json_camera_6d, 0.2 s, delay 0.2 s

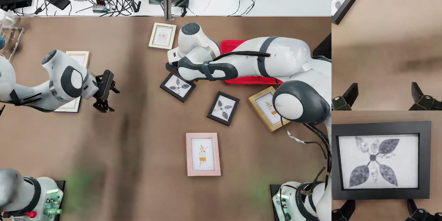R 102 -174 1105, 3 37 93, -80 -54 24, 89. L -233 -41 985, 46 40 79, -18 92 -36, 89. Camera 973, -3 -36 -93
{"right": {"position": [0.102, -0.174, 1.105], "rotation": [-0.596, 0.752, -0.283, -0.803, -0.545, 0.242], "gripper": 0.089}, "left": {"position": [-0.233, -0.041, 0.985], "rotation": [0.871, -0.019, -0.491, -0.181, 0.917, -0.357], "gripper": 0.089}}

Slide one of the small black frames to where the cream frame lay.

{"right": {"position": [0.053, -0.122, 1.085], "rotation": [-0.420, 0.851, -0.316, -0.907, -0.381, 0.178], "gripper": 0.089}, "left": {"position": [-0.233, -0.041, 0.985], "rotation": [0.871, -0.017, -0.490, -0.182, 0.916, -0.356], "gripper": 0.089}}
